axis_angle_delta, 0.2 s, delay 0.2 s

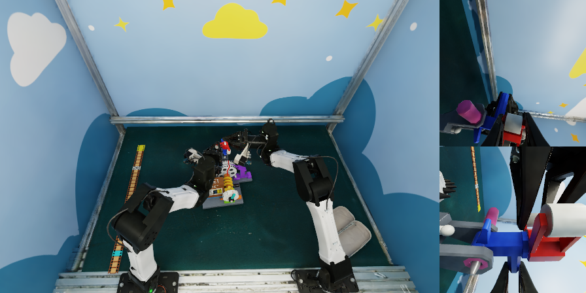R 502 30 187, 7 100 3, -11 -2 99, 12. L 452 64 205, 96 -25 -9, 10 6 99, 24. Camera -112 78 906, 63 -3 -78, -2 -100 2

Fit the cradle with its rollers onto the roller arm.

right position: 0.2 0.0 0.1; rotation: -0.08 -0.42 -0.90 1.7; gripper: 0.0
left position: -0.4 0.6 -0.2; rotation: -0.06 0.08 1.00 12.8; gripper: 0.0
